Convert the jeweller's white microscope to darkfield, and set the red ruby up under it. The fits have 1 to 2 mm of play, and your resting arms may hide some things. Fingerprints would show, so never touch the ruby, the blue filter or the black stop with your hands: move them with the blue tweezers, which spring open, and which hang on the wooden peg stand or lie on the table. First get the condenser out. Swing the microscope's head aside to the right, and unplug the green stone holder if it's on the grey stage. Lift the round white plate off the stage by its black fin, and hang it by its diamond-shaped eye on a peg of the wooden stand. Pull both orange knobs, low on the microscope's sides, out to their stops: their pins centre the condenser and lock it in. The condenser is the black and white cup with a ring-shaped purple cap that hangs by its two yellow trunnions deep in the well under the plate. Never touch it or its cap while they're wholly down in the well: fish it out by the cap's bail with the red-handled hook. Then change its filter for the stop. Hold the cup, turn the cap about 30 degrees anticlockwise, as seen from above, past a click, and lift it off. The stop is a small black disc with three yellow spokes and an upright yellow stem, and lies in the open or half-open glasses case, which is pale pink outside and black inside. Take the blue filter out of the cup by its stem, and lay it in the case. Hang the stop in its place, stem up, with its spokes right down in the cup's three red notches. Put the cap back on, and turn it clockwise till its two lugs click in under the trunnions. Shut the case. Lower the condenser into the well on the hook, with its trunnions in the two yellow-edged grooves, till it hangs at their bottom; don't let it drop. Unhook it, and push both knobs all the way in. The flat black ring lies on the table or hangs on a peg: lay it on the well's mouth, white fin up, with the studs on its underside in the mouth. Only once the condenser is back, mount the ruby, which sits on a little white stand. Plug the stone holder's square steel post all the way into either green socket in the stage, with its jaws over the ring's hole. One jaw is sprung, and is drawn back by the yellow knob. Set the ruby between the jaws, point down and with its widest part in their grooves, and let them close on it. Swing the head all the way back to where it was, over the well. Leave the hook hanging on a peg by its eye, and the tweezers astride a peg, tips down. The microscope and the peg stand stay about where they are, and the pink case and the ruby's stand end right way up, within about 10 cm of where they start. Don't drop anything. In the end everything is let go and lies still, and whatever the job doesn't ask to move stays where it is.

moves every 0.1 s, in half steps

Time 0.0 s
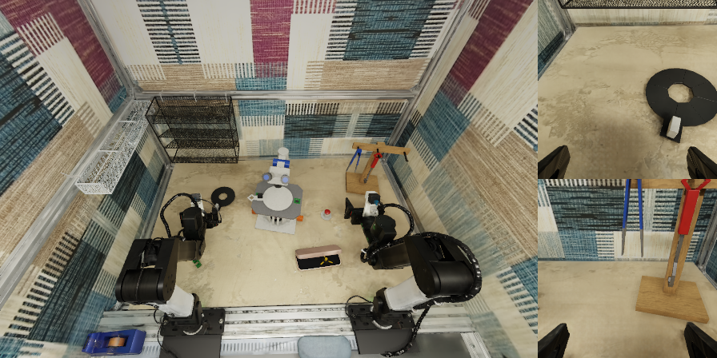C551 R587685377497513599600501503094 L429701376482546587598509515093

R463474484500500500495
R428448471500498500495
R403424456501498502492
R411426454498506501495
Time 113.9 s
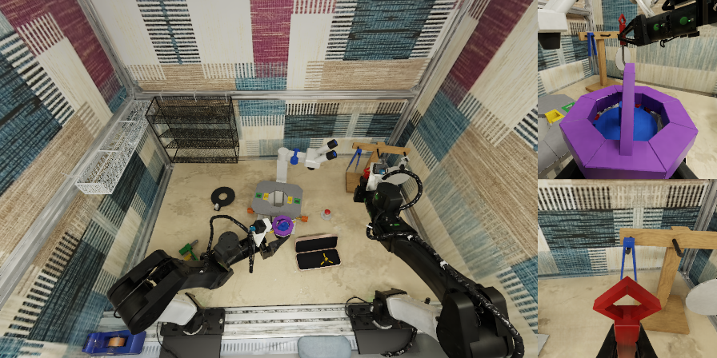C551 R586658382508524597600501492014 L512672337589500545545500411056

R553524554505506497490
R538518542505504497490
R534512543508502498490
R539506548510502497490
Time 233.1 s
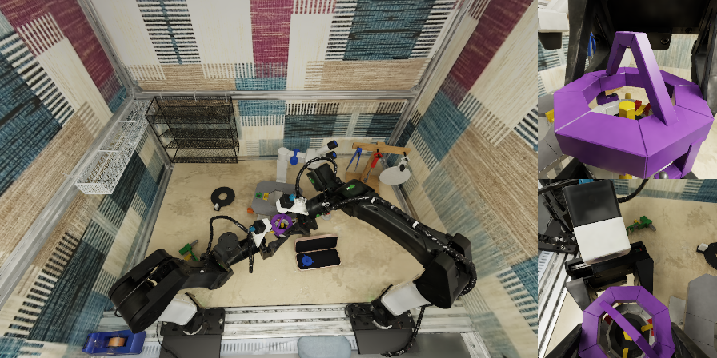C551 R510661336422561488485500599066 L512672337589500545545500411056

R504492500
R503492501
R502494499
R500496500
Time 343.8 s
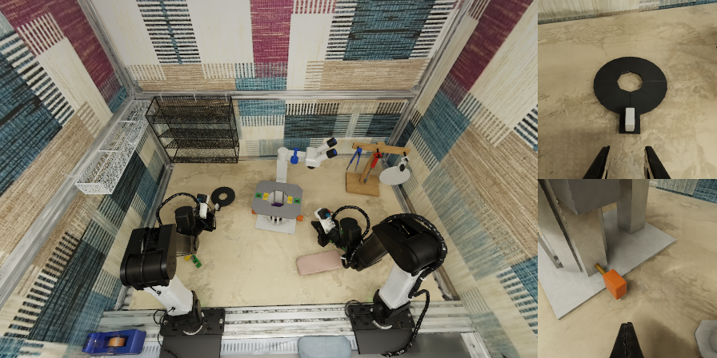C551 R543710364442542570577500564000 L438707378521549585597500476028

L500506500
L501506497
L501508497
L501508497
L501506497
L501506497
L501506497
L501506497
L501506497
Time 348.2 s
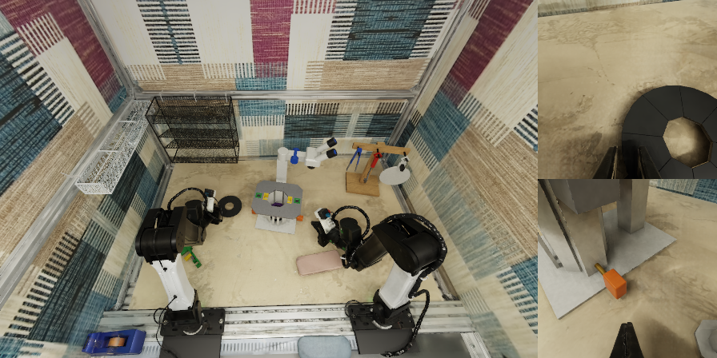C551 R543710364442542570577500564000 L442715389521550584597500476018

L500500500500500500514
L502500499500500500511
L502500499500500500507
L501504497
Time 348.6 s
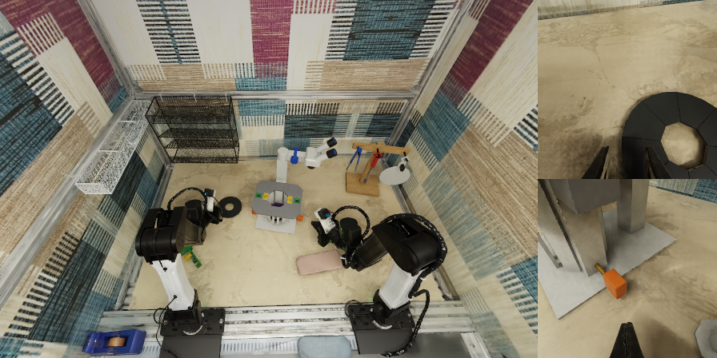C551 R543710364442542570577500564000 L442714390521549585597500476029

L496494482
L492486466
L494486465
L493482459
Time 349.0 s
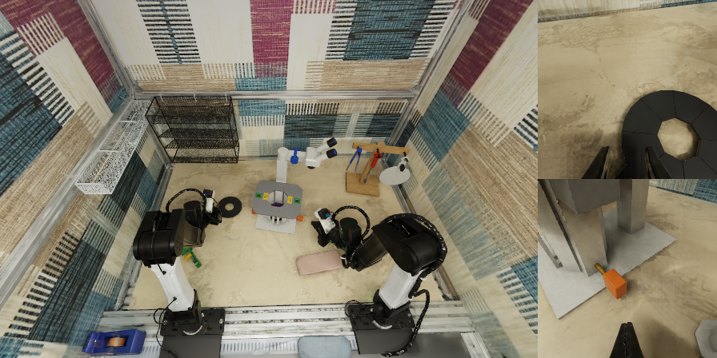C551 R543710364442542570577500564000 L441712388521548585597500476029

L493486459
L492492453494502501500
L496498460494502501500
L498502463492502502500
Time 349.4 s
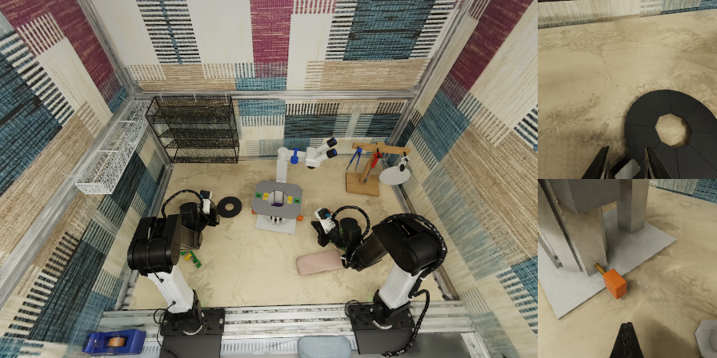C551 R543710364442542570577500564000 L440709384521547586597500477029

L499504465492502502500
L498504463492502502500
L496502464493502504500
L496504464493502504500
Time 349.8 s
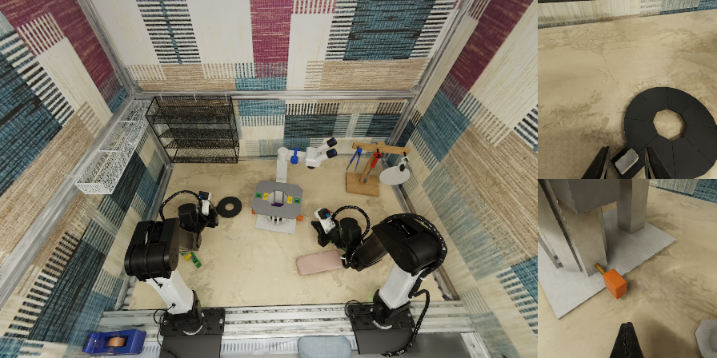C551 R543710364442542570577500564000 L440707382520547586597500477029

L498504463493504504500
L498508468492504502500
L499510471492504502500
L501512475492502502500
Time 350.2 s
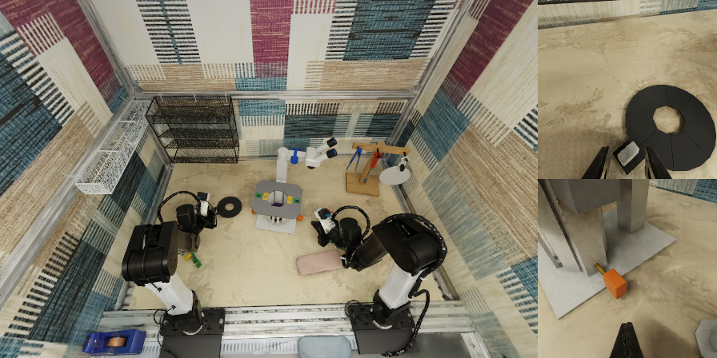C551 R543710364442542570577500564000 L439706381521547586597500477029

L502512477495502503500
L502512477495502503500
L503510479495502503500
L502506486
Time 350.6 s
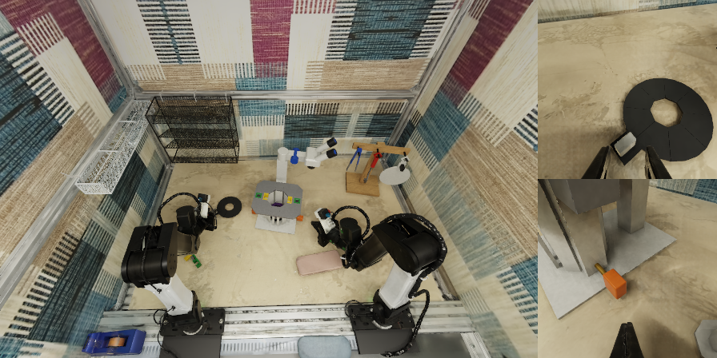C551 R543710364442542570577500564000 L439707379521549585597500476029

L500504491
L500506496
L500506496
hold
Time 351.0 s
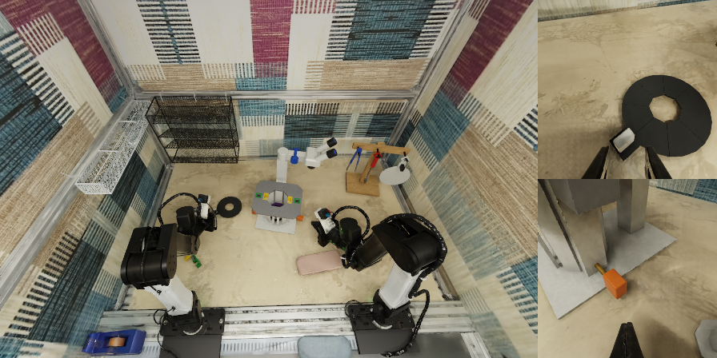C551 R543710364442542570577500564000 L439708378521550584597500476029

hold
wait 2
L477488494500512500500
L460478486500520500500
L462476490501520502500
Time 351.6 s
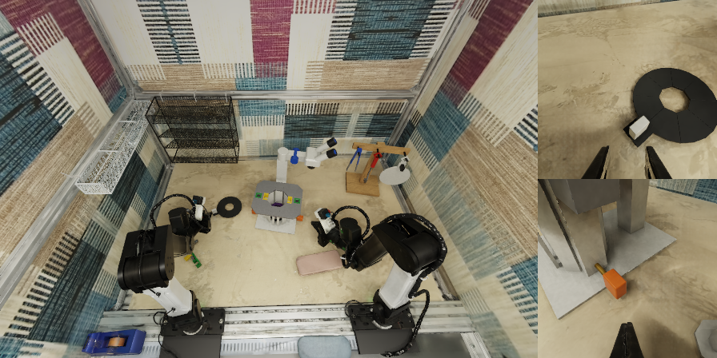C551 R543710364442542570577500564000 L433707375522551583597500474029

L481474498503532501500
L496478502503542501500
L496486502501550502500
L500496500500554500500
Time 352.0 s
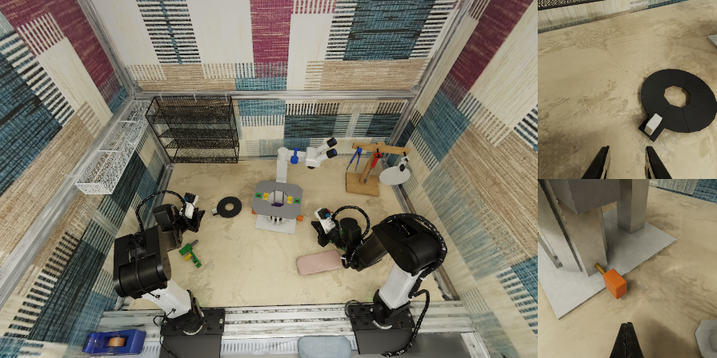C551 R543710364442542570577500564000 L428702376534549580591503459029

L511510495497558499500
L516520488494560496500
L517520485493558495500
L517516485493554495500
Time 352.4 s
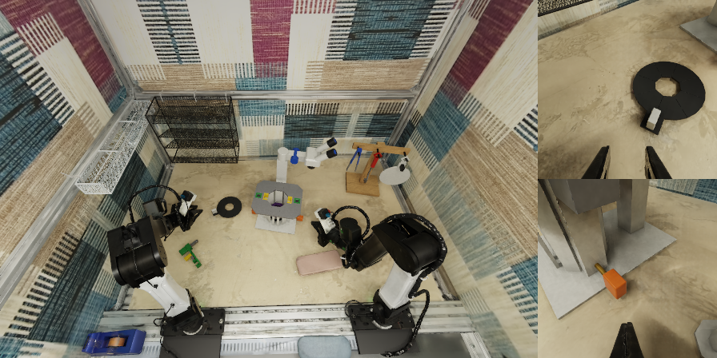C551 R543710364442542570577500564000 L426703378552550569578505438029

L520516481494548492500
L521516479494544492500
L524520481491542491500
L525520488491542491500
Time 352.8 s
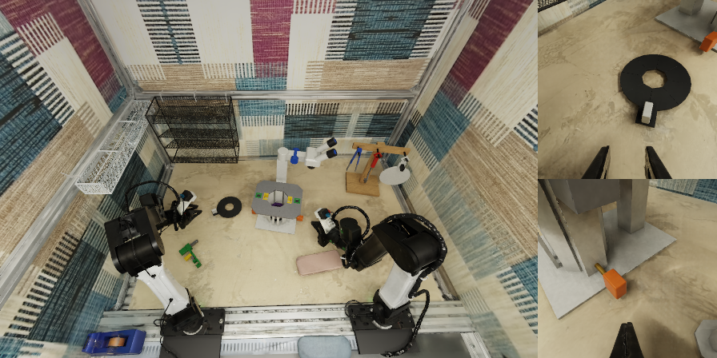C551 R543710364442542570577500564000 L426704378563552557564506423029

L526522490492540488500
L530522488492538488500
L533520486489536487500
L531514485489528487500
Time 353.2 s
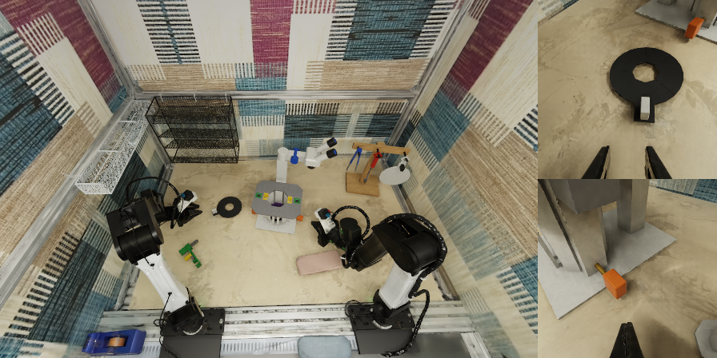C551 R543710364442542570577500564000 L426707379571553546550507414029

L528508484491518486500
L529506482490512485500
L526504485490508485500
L522504489490504485500
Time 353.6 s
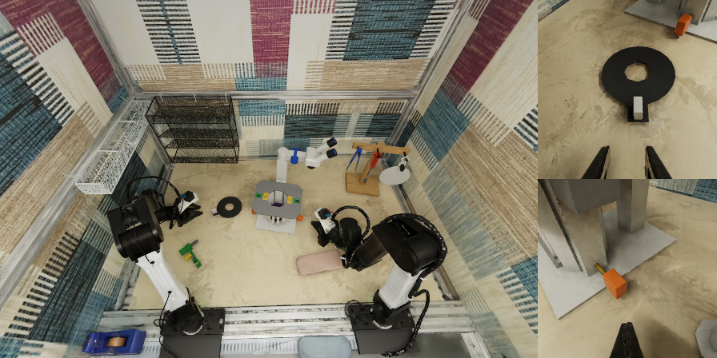C551 R543710364442542570577500564000 L428707378574553542545507411029

L521504492490504485500
L517504494492502488500
L512500497494502492500
L505498497
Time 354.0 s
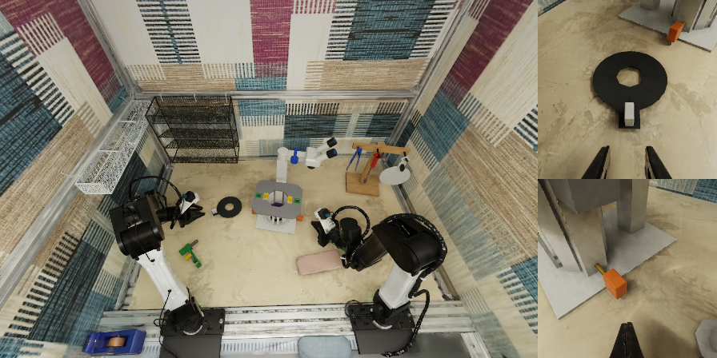C551 R543710364442542570577500564000 L430708377577550539544502410029

hold
hold
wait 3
L515510508
L529518515
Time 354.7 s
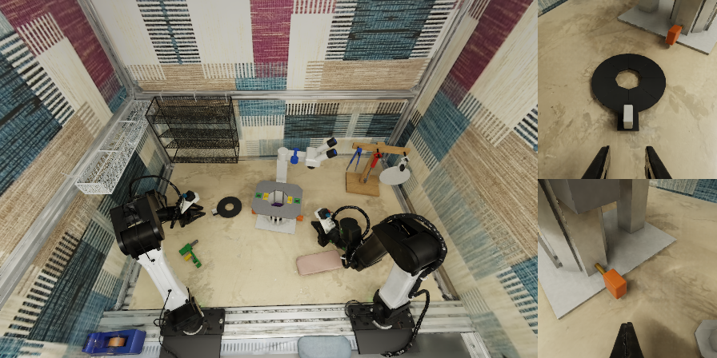C551 R543710364442542570577500564000 L431707378578550538544501410029

L528518513
L529524510
L523524511
L521524512
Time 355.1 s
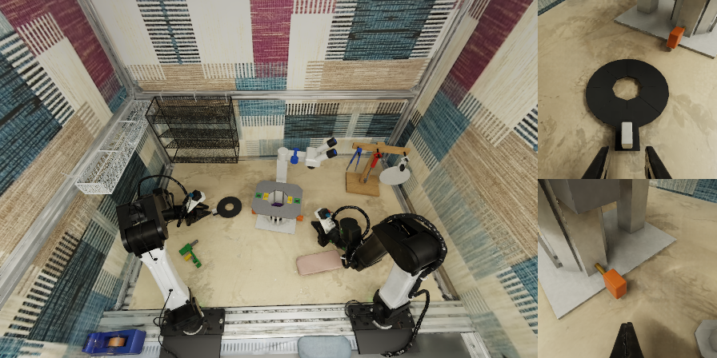C551 R543710364442542570577500564000 L436710380578550538543502410029

L520524510
L520522508
L514522506
L512518505
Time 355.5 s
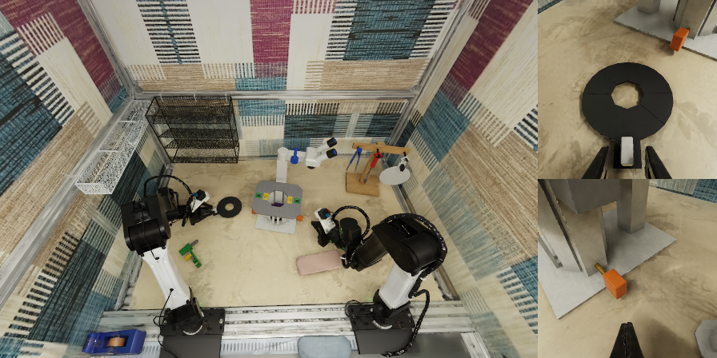C551 R543710364442542570577500564000 L439711381578549538543502410029

L512518505
L512520503
L512522503
L507520501
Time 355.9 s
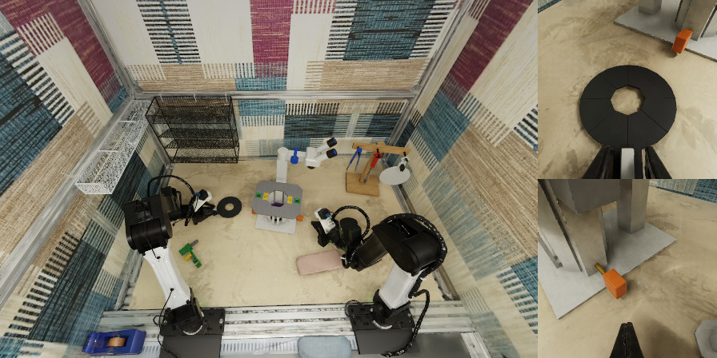C551 R543710364442542570577500564000 L441713383578549538543502410029

L503516501
L499512498496496502491
L498512496496496502491
L500512496496498502484
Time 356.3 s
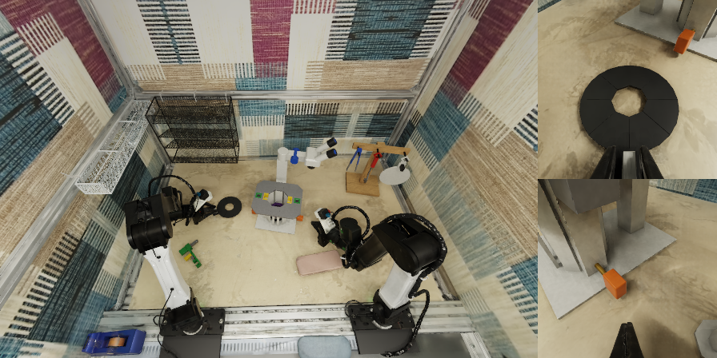C551 R543710364442542570577500564000 L441713383578549538543501410017

L500512496496498502486
L498512496496498502489
L498510496499498503492
L498510496499498503495
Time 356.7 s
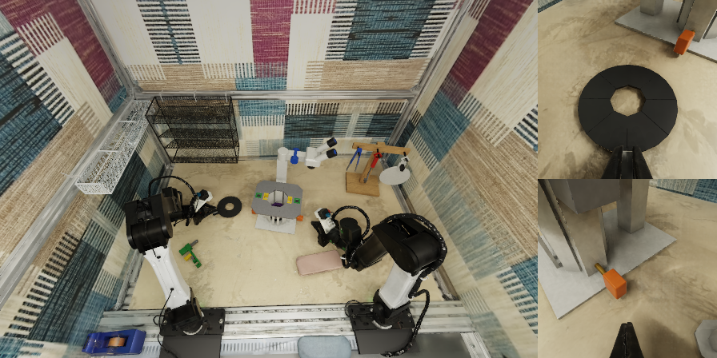C551 R543710364442542570577500564000 L442713383579548539544501410009

L498510496497498504495
L496510497495498504492
L496508497496500506492
L496508497496500506492
L496508497496500506492
L496508497495500504492
L496508497496500506492
L496508497496500506492
L496508497496500506492
L496508497496500506492
L496508497496500506492
L496508497496500506492
L496508497496500506492
L499492498499500503492
L500474500500500500492
L501454497
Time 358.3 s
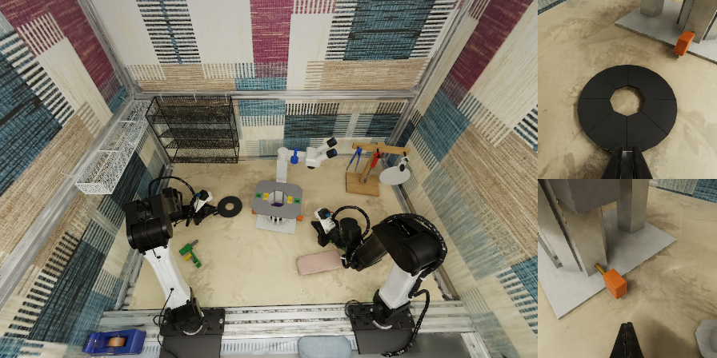C551 R543710364442542570577500564000 L442713383579548539544501410009

L503432496501498502492
L506398490503490501492
L512366488508484498492
L519338480511478495492
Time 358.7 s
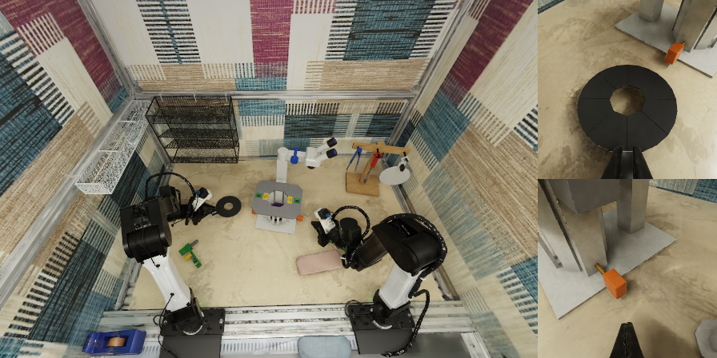C551 R543710364442542570577500564000 L443704379575552541549498413009

L523326482513474494492
L522326481513470494492
L522330481510468493492
L520346481507470492492
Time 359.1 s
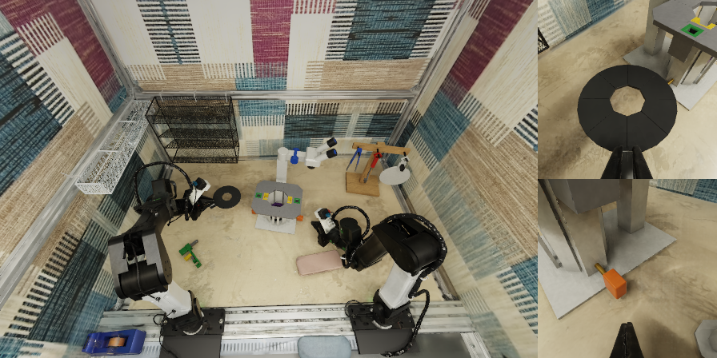C551 R543710364442542570577500564000 L446681374567551554562501422010

L518362482507472492492
L530396483505474491492
L539420483503472492492
L560444486505468493492
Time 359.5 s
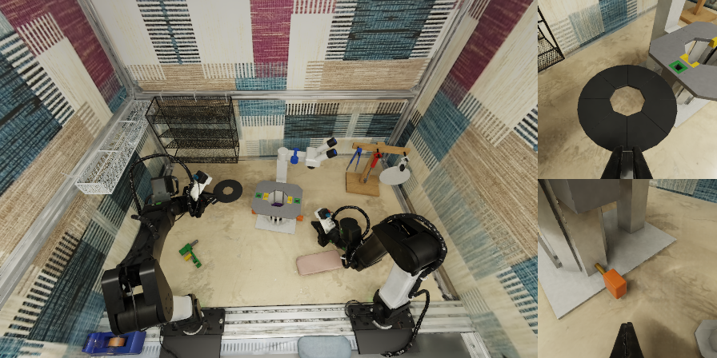C551 R543710364442542570577500564000 L452670370560552561572498431010

L570452497511460495492
L553450508515464495492
L547444519520460495492
L547440524524454495492
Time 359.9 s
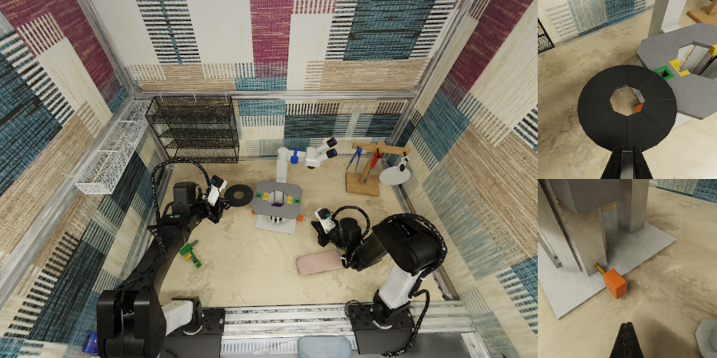C551 R543710364442542570577500564000 L464673366549557566581497442010

L553440521524456495492
L556434519525454492492
L555434522526448490492
L552438519526452490492
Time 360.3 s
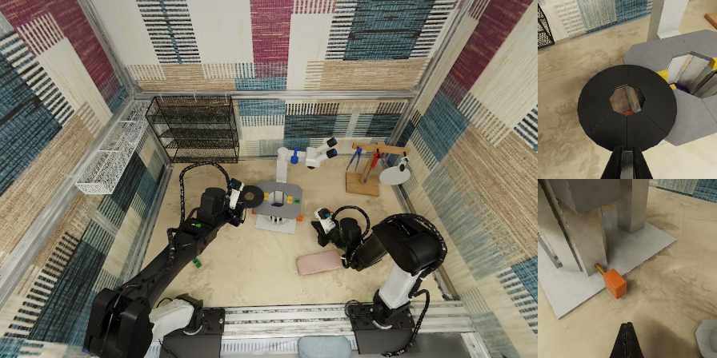C551 R543710364442542570577500564000 L477673364536557574589501455010

L551438522525448488492
L553444523522444487492
L549440527522448487492
L557440521520448486492
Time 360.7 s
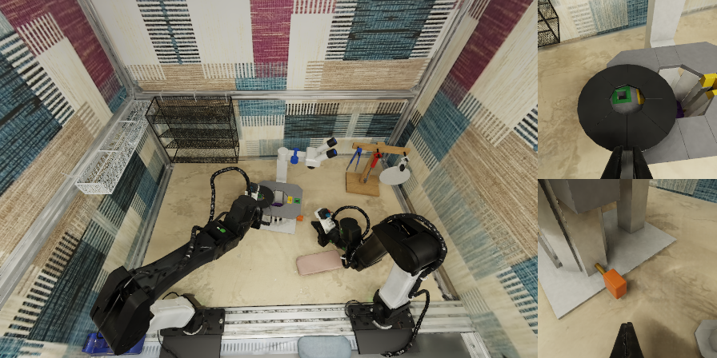C551 R543710364442542570577500564000 L488674363520556581596505473010

L558442518519446484492
L554442516519450484492
L556444510517448485492
L554446509517446485492
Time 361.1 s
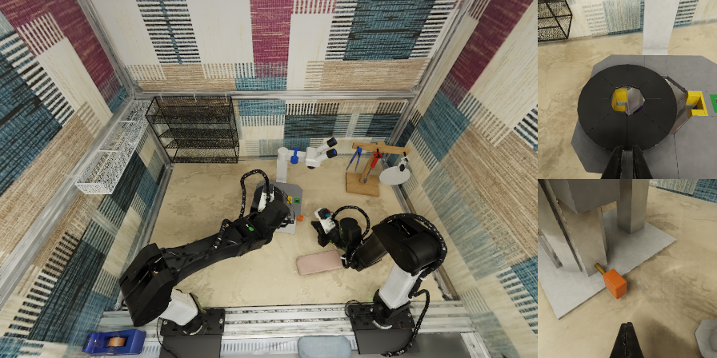C551 R543710364442542570577500564000 L500673363503554584599506492010

L545446509517452485492
L538454504515458486492
L524460504512460488492
L521460506513466489492
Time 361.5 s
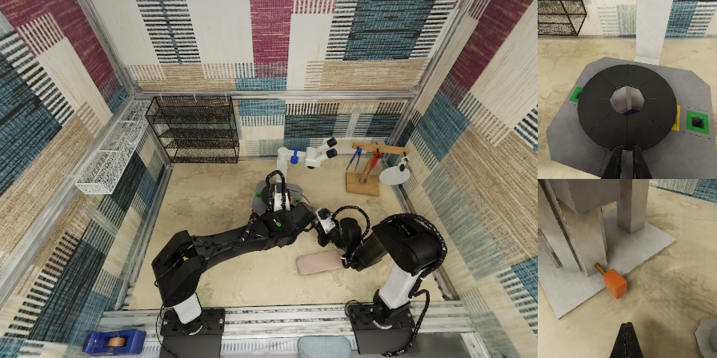C551 R543710364442542570577500564000 L509672363490552585599504509010

L517472503511472490492
L507480501512478492492
L503478505510484493492
L501478506512488492492
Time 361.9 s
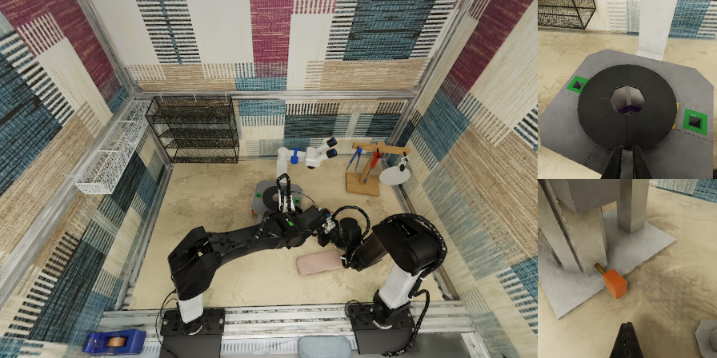C551 R543710364442542570577500564000 L510675361483552584598505518010

L503474510512492492492
L505476511512494492492
L505480511510494493492
L504486509510496493492
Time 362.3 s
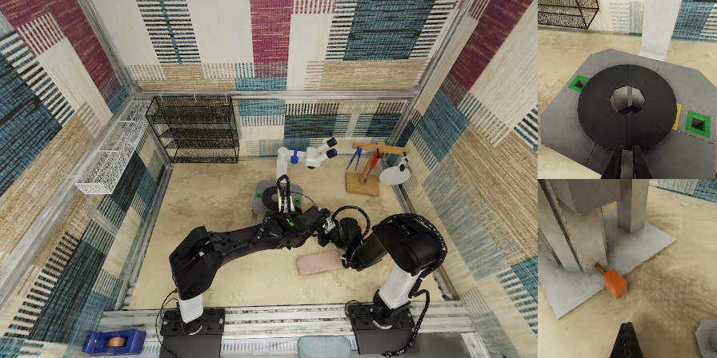C551 R543710364442542570577500564000 L510675362482551584598504519010

L504492509510496493492
L506492508508496494492
L505490506506498495492
L505490506506498495492
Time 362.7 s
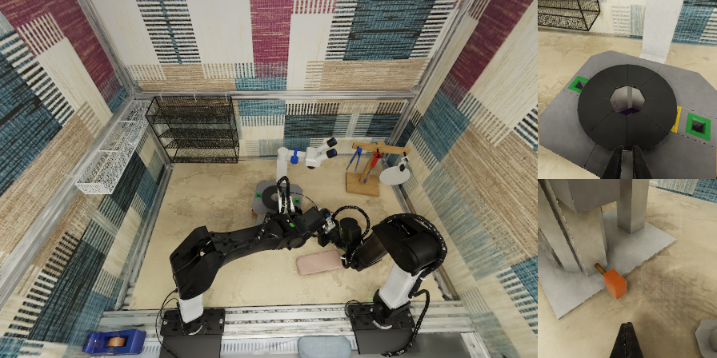C551 R543710364442542570577500564000 L510675362481549585598503520010

L505490506505498496492
L505490506505498496492
L505490506505498496492
L504490505505498496492
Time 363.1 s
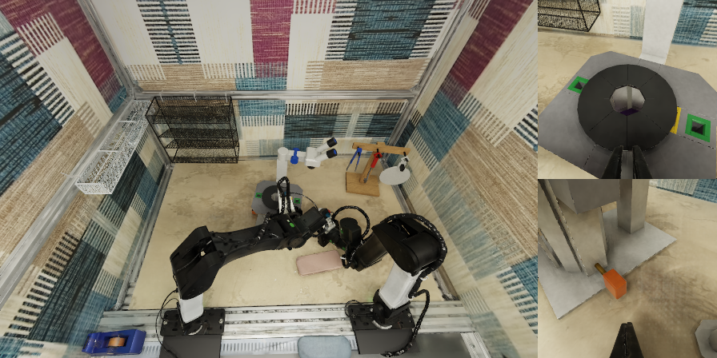C551 R543710364442542570577500564000 L510676362481549585598502521010

L504490505505500496492
L504490505
L504490503
L501492502
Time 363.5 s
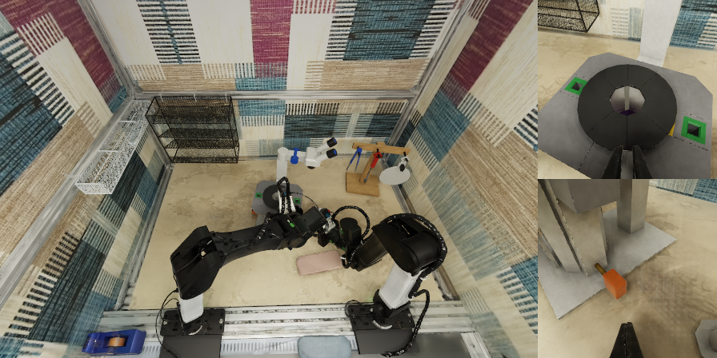C551 R543710364442542570577500564000 L511675363482548586598500521010

L498492501
L498494501
L498494501
L497494499
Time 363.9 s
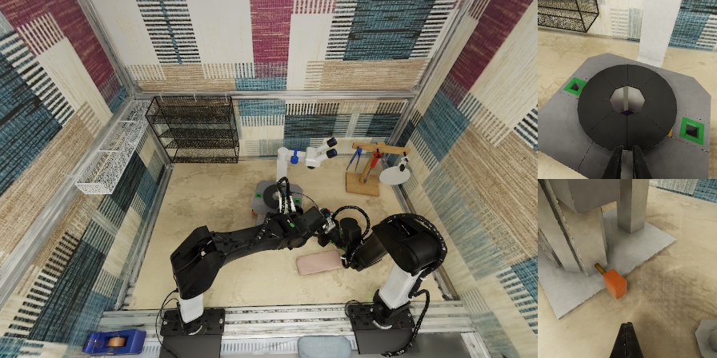C551 R543710364442542570577500564000 L511675363482548586598500521010

L497494499
L497494499
L497496499
L497496499
L497496499
L497496499
L497496499
L497496499
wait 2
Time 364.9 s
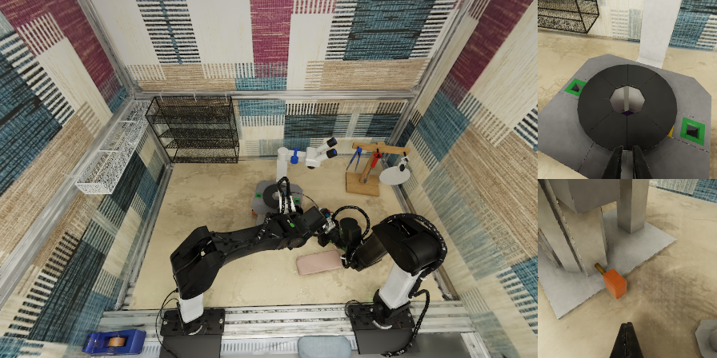C551 R543710364442542570577500564000 L511675363482548586598500521010

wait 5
L502500499
L503500496
L503500496497500499492
L504500494
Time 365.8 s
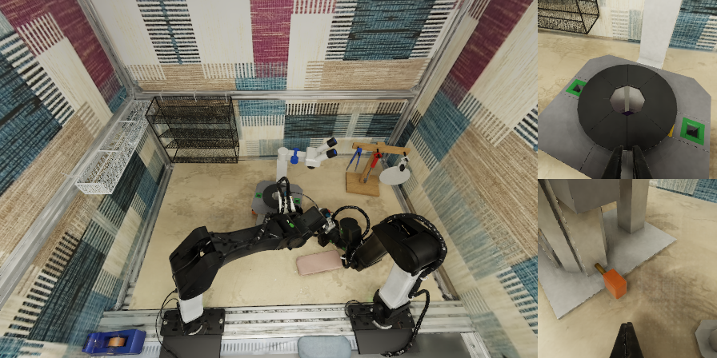C551 R543710364442542570577500564000 L511674363482548586598501521010

L504500494
L505498496
L505498497
L506496499
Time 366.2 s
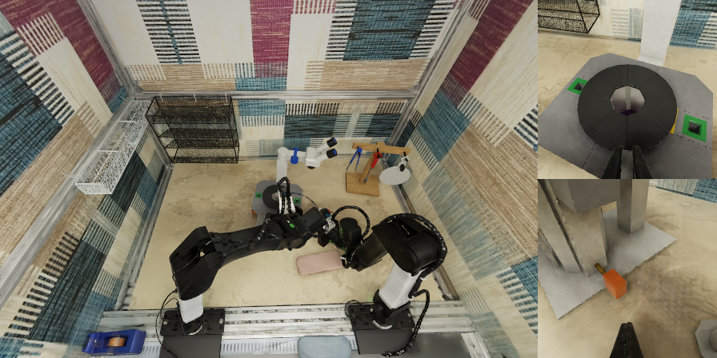C551 R543710364442542570577500564000 L511675362481548586598502520010

L506496499
L506496499
L507496501
L507496501
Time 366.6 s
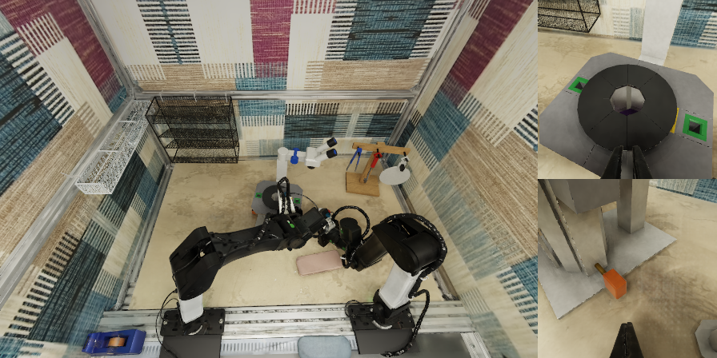C551 R543710364442542570577500564000 L511675362481548586598501521010

L505496502
L504500500
L503502501
L503504501
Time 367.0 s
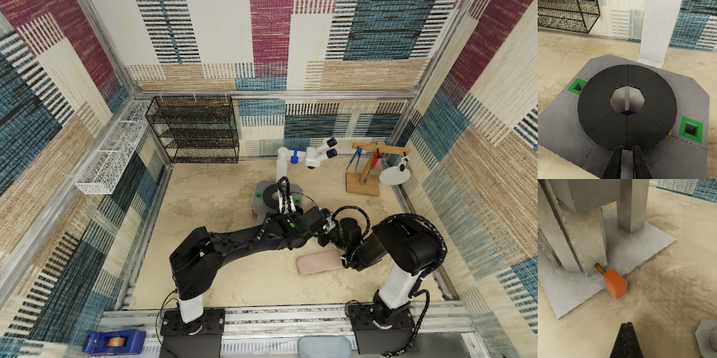C551 R543710364442542570577500564000 L511674362482548586598500521010

L502504499
L503504501
L502504499
L502504499
L502504499
L502504499
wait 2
L500504500
L501504502
L501506502
L501510502
L501512502
L503514501
L503516501
L503520501
L503522501
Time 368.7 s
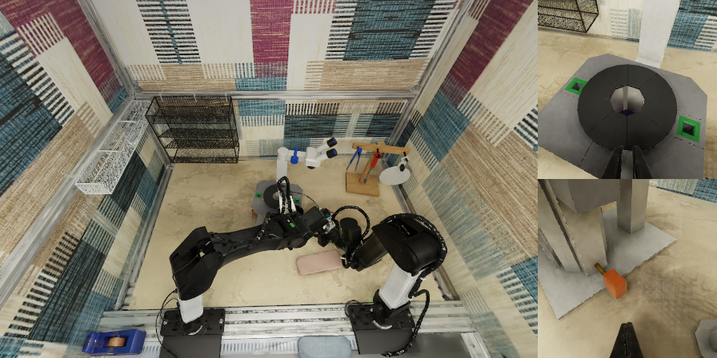C551 R543710364442542570577500564000 L512674362482548586598499521010

L500526500
L500524500
L499524498
L497526499497500504519
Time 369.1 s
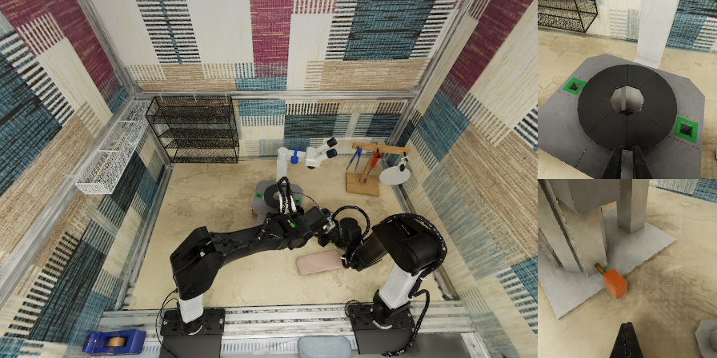C551 R543710364442542570577500564000 L512674362483548586598498521011

L496524497497500504519
L496524497497500504516
L496524497
L497518499
